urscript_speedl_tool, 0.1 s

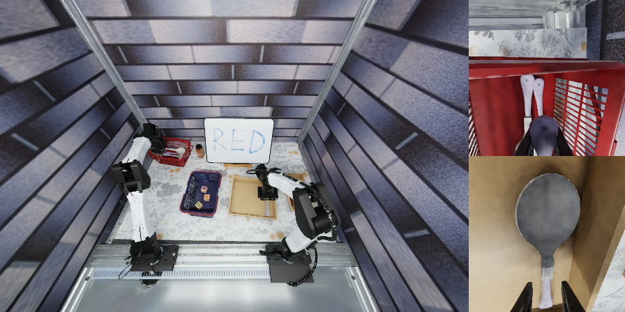R 187 760 304, 15 99 -3, 98 -16 -9, 31. L -487 701 640, -9 87 48, 12 -47 87, 22. Camera 799, 0 77 63, 100 0 0

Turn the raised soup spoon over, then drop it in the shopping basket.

speedl(in_tool([-0.003, -0.001, 0.030, 0.00, 0.00, 0.00]), a=5) # right
rq_move(174) # right
speedl(in_tool([-0.002, -0.004, 0.007, 0.00, 0.00, 0.00]), a=5) # left
rq_move(157) # left
